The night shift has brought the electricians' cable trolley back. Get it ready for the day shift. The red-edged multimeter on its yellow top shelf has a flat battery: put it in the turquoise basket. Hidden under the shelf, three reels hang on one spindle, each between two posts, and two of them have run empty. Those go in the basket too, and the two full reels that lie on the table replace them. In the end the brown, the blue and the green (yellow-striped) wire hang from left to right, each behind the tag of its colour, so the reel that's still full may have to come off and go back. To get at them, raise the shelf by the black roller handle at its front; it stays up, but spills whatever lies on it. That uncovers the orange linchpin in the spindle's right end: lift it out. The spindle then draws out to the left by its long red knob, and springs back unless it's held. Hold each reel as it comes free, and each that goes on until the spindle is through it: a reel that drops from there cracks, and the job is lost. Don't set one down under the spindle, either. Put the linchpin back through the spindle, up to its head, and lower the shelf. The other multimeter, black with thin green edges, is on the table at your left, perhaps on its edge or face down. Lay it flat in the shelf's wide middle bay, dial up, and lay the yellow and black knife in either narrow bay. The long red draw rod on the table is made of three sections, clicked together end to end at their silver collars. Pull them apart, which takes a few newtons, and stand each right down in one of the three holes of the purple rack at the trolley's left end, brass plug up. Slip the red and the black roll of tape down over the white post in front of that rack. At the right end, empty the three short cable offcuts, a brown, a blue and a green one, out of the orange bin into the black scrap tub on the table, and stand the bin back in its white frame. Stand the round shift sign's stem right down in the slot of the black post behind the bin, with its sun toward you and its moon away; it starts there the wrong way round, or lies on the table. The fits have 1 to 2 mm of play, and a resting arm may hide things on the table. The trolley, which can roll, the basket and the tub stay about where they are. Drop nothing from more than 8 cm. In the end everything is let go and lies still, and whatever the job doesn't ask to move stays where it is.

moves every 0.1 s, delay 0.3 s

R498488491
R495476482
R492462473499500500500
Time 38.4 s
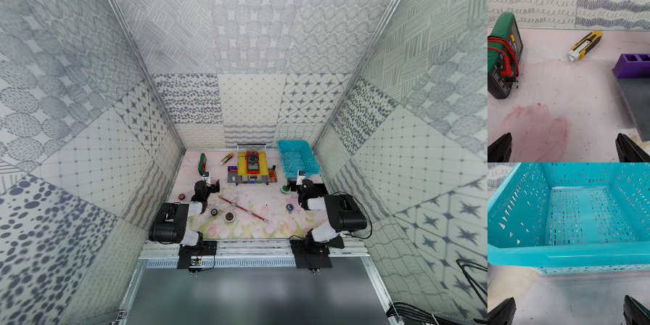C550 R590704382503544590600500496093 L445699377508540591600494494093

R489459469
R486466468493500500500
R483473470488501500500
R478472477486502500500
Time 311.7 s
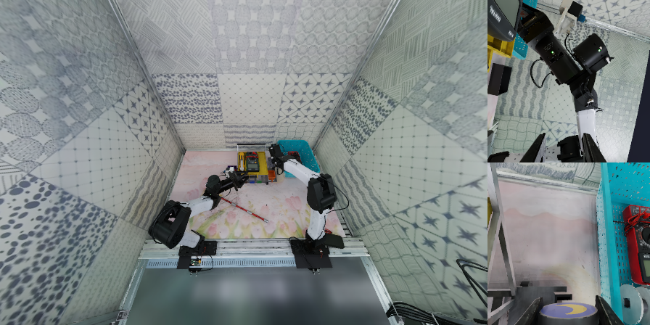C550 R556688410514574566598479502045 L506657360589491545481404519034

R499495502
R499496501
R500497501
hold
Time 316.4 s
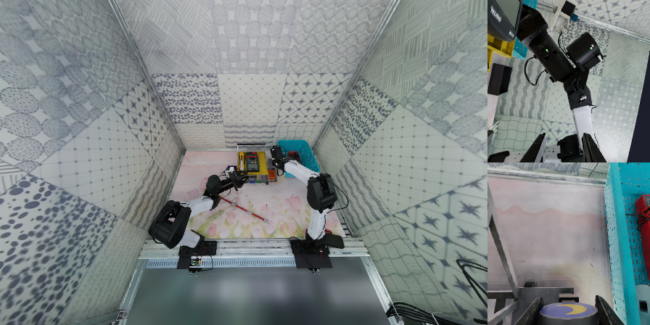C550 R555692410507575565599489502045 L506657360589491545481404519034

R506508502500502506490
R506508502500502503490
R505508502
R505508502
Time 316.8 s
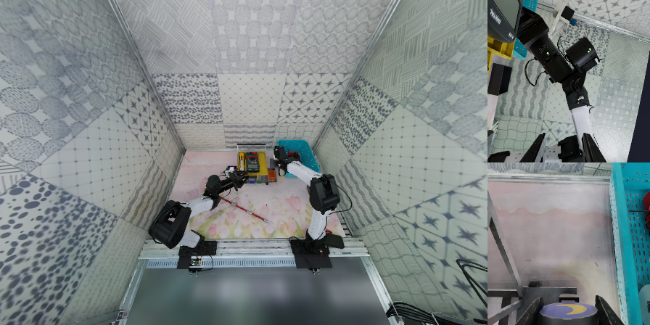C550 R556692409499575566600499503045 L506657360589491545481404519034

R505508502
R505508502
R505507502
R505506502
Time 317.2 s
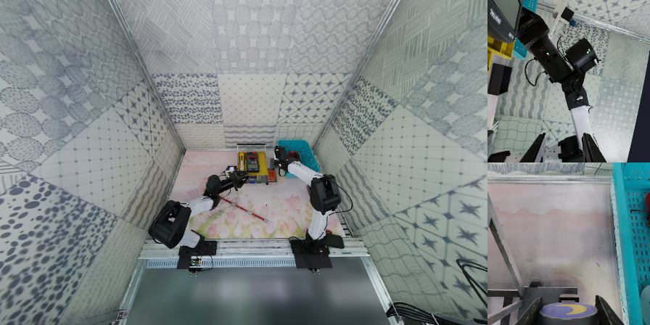C550 R556692409498575566600500503045 L506657360589491545481404519034

R504506502
R503505502
R502505502
R502505502
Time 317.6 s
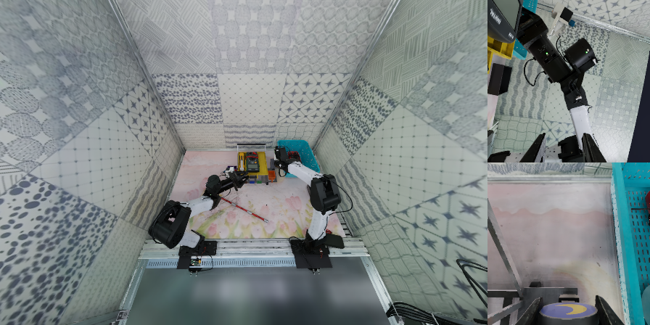C550 R556692409498575566600501502045 L506657360589491545481404519034

R502505502
R501505502
R501504501
R501503501
R500503501
R500503501
R501502501
R501503501
R500502501
R501502501
R501502500
R501502500
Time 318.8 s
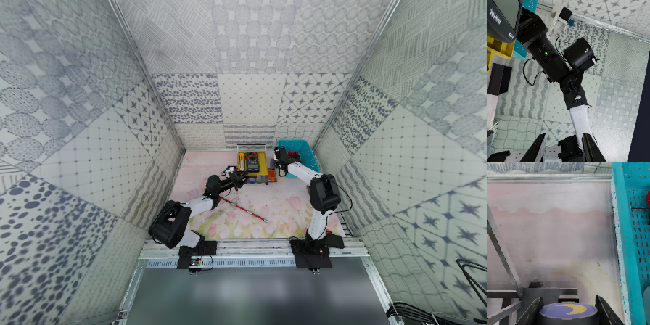C550 R556693410498575566600501502045 L506657360589491545481404519034

R501502500
R500502500499500500514
R501502500499500499514
R501501500499500500510
R499486502504500501500
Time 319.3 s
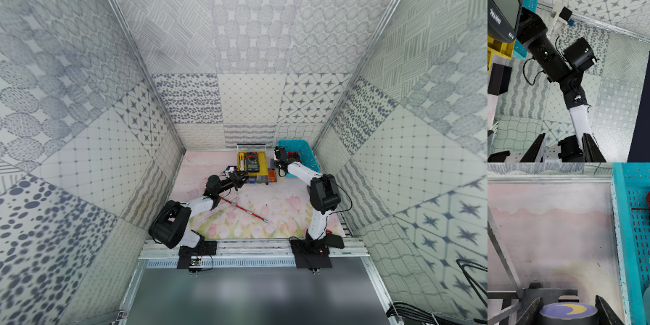C550 R556693410498575566600500502047 L506657360589491545481404519034

R498477505507500502500
R497477506507500502500
R496470498506500502500 L488503498502500508500
R495465490506499502500 L476505496505500517500
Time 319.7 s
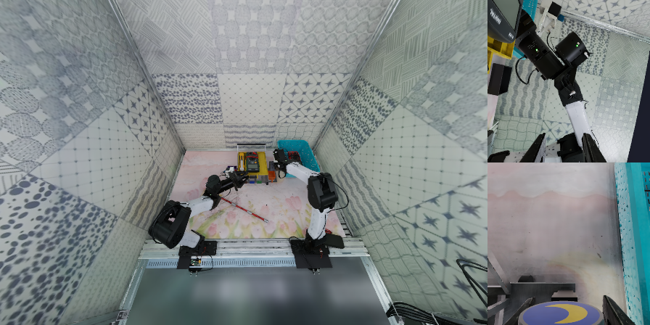C550 R557699408500579561600498502057 L506657360589491545481404519034

R496465482504499501500 L458508493509501530500
R497472475 L449514489510503539500
R493481465495496497500 L445522486510506546500
R491487456492493495500 L445531481507508550500
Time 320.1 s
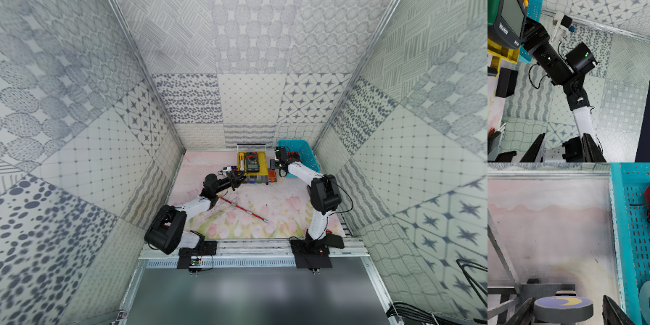C550 R557689407498574567600501502057 L498656360588499548492401514034

R486487440488487492491 L444540476504509552500
R483487426484481490491 L440542473503509553500
R480486417482477488486 L437537470505509554500
R479488413480475488491 L436533470506509553500
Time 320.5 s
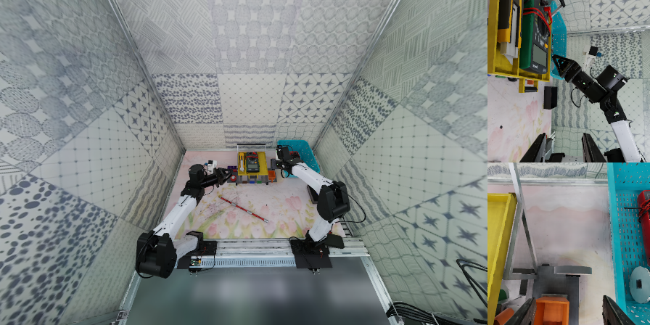C550 R554680397495576565600500508054 L479656361580529552534406501034

R476495411478473486495 L436530471506509553500
R473498412477472486500 L434525474507508553500
R465505417477470485500 L433520477508507552500
R461511420477470485500 L432515480509507552500
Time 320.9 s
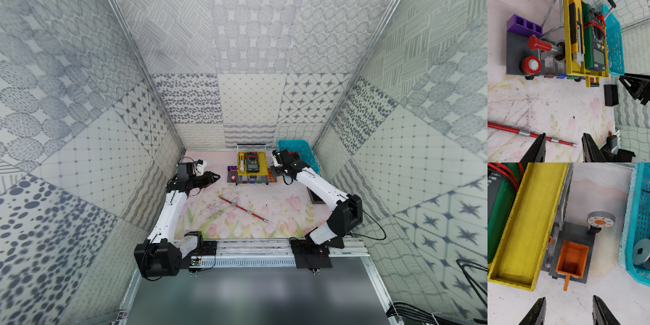C550 R546673372489584553595493531041 L458663355558561554575434493034

R455525429477470485500 L440511485508506545500
R452537439476470484500 L450511488506506539500
R449547447476471483500 L468512492502505526500
R447548451478472484500 L482509497499504515500
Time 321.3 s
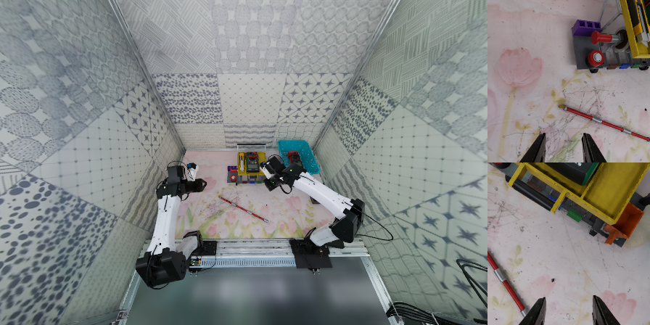C550 R532673349486593533579491560040 L438666350526575561597478486034

R454543458481475488500 L492504501499503508500
R462540464484478490500 L496502502499502504500
R479537476488486493500 L497502502
R491535485492491495500 L498502502
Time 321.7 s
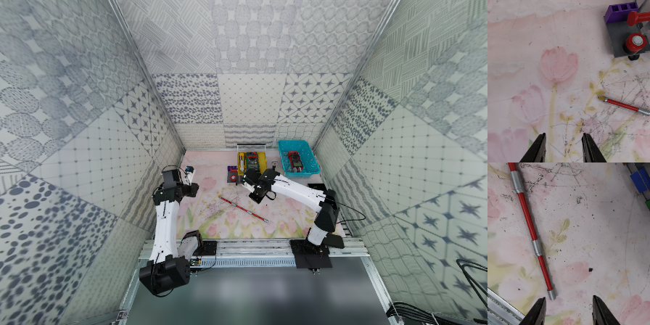C550 R513687334495599511557494582040 L431669347512578562598498482034

R498525490494495497500 L498502502
R501518492495496497500 L499500502
R501513492496497497500
R502512492496497496500 L500498501
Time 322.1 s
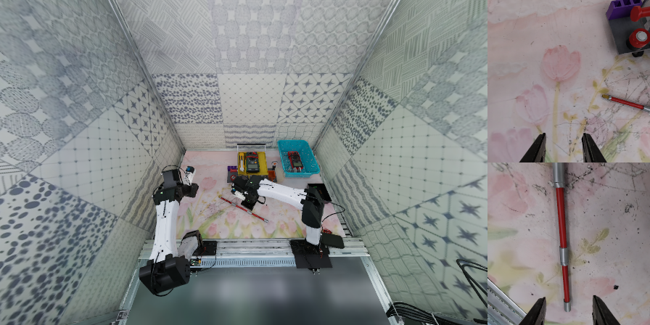C550 R508696330498600504549498587040 L431670347512579561598500481034

R503512492496497496500 L500498501
R504512492495497495500 L500498501
R504510492496498496500 L500498501
R503507493497498497500 L500498501
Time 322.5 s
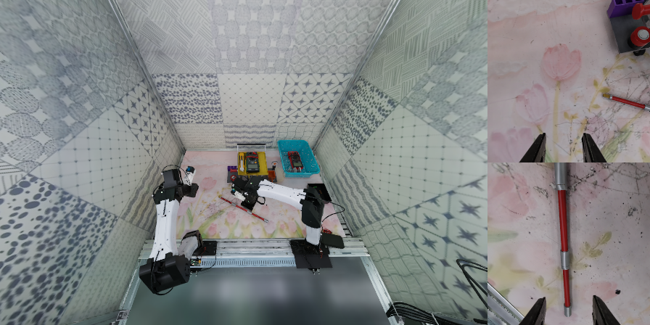C550 R507697330497600504548498588040 L431670347512579560598500481034

R503502495 L500498501
R502500497
R502500499
hold
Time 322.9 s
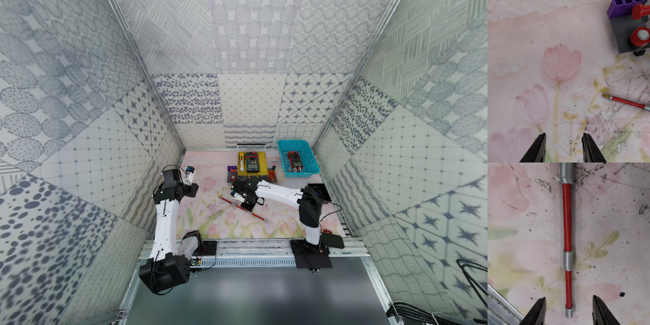C550 R508699329499600501546500589040 L431670347512579560598500481034

hold
hold
hold
R513496495
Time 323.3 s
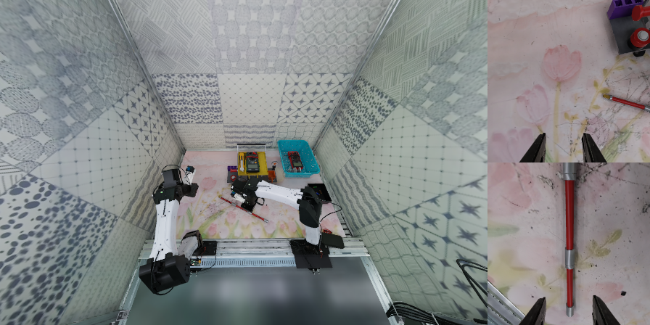C550 R508699328500600500546500589040 L430670348511579561598500481034

R527493489500501500500
R545484479
R553472476502501504500
R551473476503501506500
R547481479503501505500
R530502488502501502500
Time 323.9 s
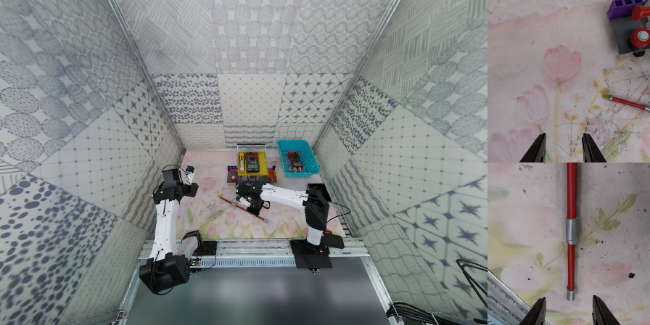C550 R522699321504600498545500589040 L430670348511579561598500481034

R514517496
R502515502
R496507506502501503500
R493500508503501504500
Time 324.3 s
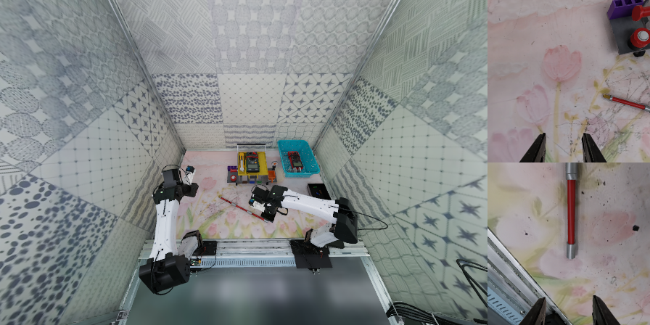C550 R535697314503600498545500589040 L430670348511579561598500481034

R494499507502501504500
R496499506502501503500
R497499505
R498499504
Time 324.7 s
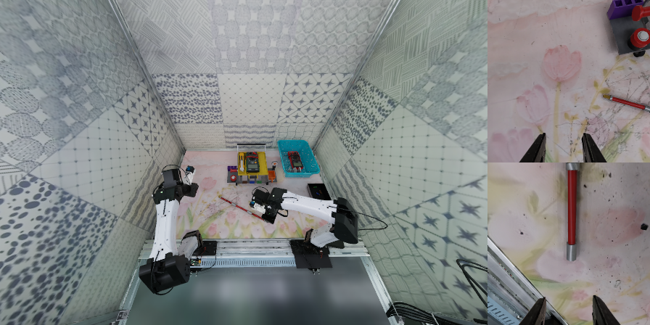C550 R535699314502600499545500589040 L430670348511579561598500481034

R498498503
R499498502
hold
hold
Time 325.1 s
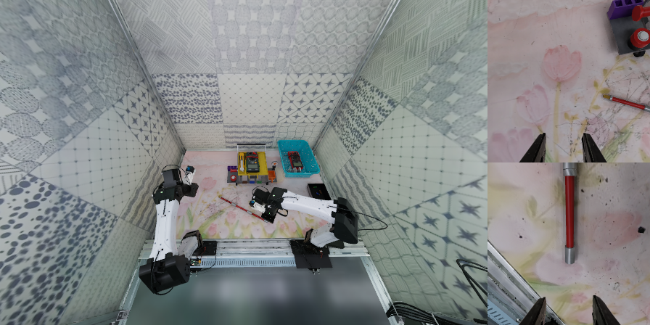C550 R534699315501600499546500589040 L430670348511579561598500481034

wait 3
R487495506
R474491512
R452486523
R440485529
R443490527
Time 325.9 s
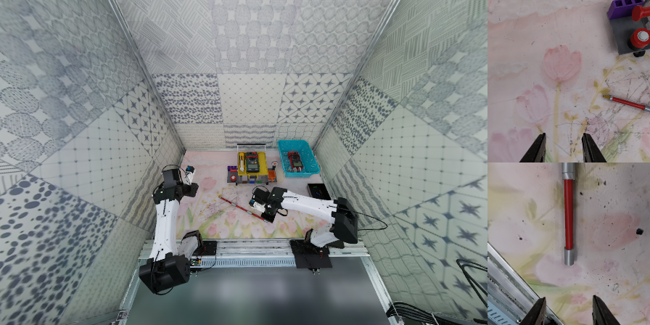C550 R533699316500600500546500589040 L430670348511579561598500481034

R452495521498500497500
R475511508498501496500
R490524500497501495500
R501523494497501495500
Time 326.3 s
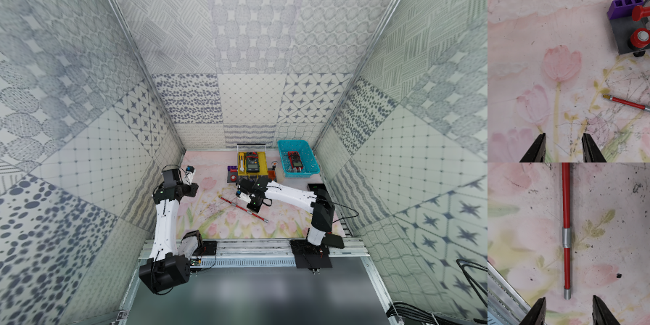C550 R511693328496600502546500589040 L430670348511579561598500481034

R500518495498501496500
R498512496
R498510497
R498510496
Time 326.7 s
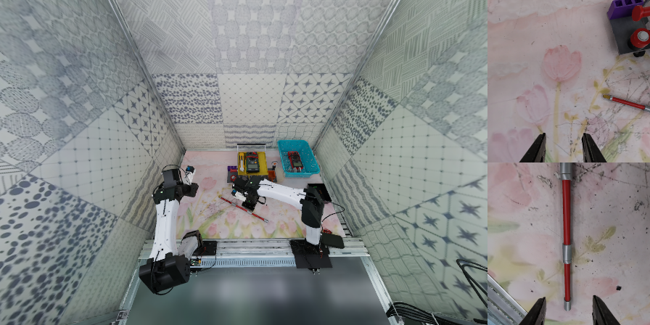C550 R509697329499600501546500589040 L430670348511579561598500481034

R499510496
R499509496
R500506497
R500502499
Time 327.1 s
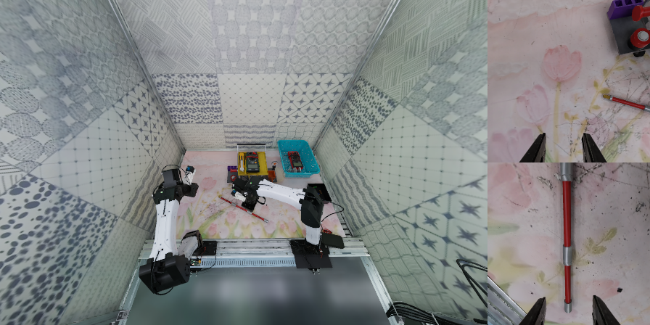C550 R508698329499600500546500589040 L430670348511579561598500481034

hold
hold
hold
R512502496
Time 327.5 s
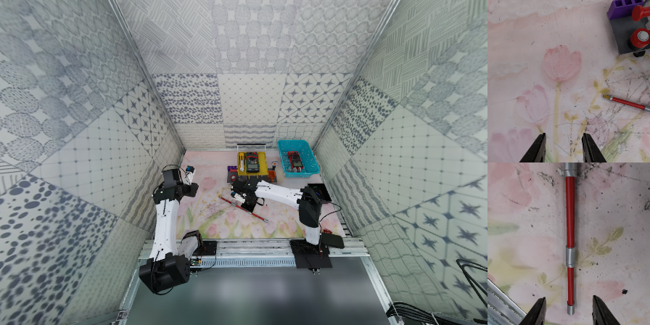C550 R508699328501600500546500589040 L430670348511579561598500481034

R524505491
R534505486
R534496486502500504500
R530493488504500506500
R530496489503500506500
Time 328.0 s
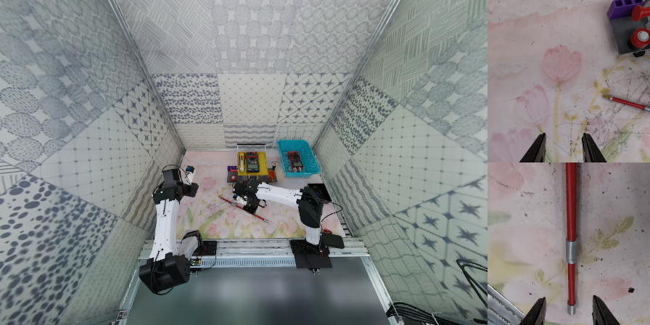C550 R516705324506600497546500589040 L430670348511579561598500481034

R530501490503500505500
R529504490502499505500
R517501495503499505500
R506507500503498505500
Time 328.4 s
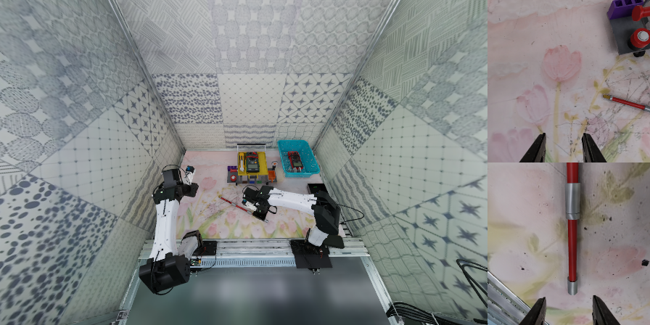C550 R528706317504600498547500588040 L430670348511579561598500481034

R498513504503498504500
R498515504502498504500
R498515505502499503500
R497514505502499503500
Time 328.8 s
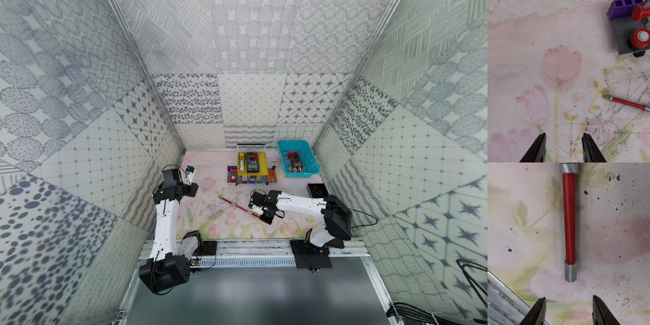C550 R533710315503600498547500588040 L430670348511579561598500481034

R496511505
R497509505
R497507505
R498507504
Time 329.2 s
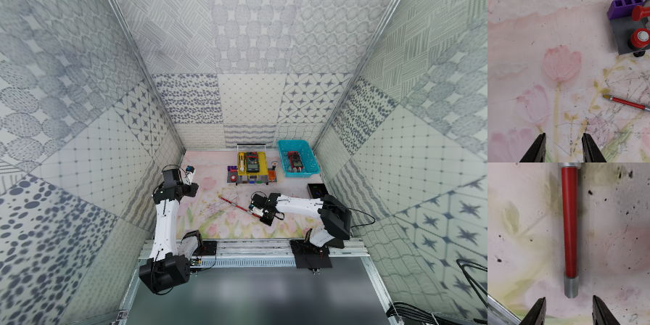C550 R534715315502600499547500588040 L430670348511579561598500481034

R499507504
R499508504
R499508503
R499505503
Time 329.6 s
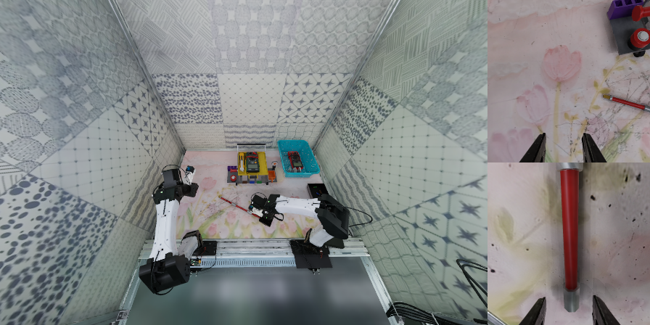C550 R533717315501600500547500588040 L430670348511579561598500481034

R499502503
R499500503
R500499503
R501499503
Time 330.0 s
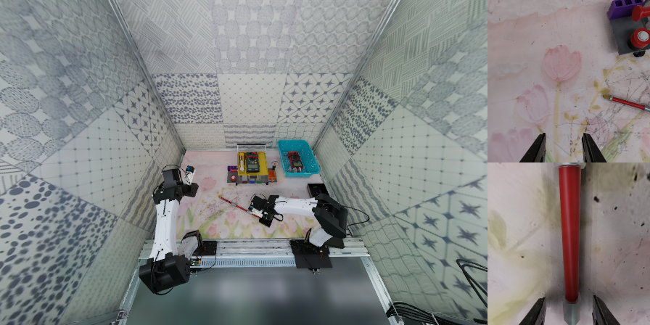C550 R533719315501600500547500588040 L430670348511579561598500481034

R501499502
R501499502
hold
hold
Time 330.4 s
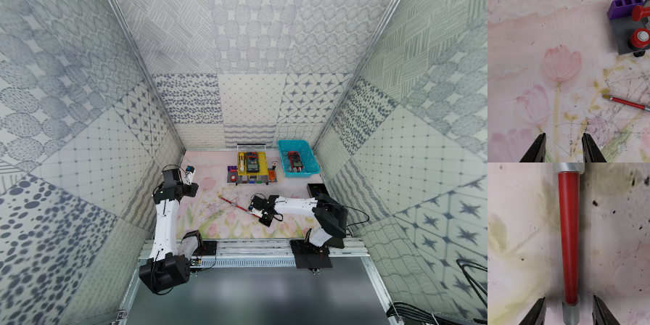C550 R533719315501600500547500588040 L430670348511579561598500481034

hold
hold
hold
R499490500
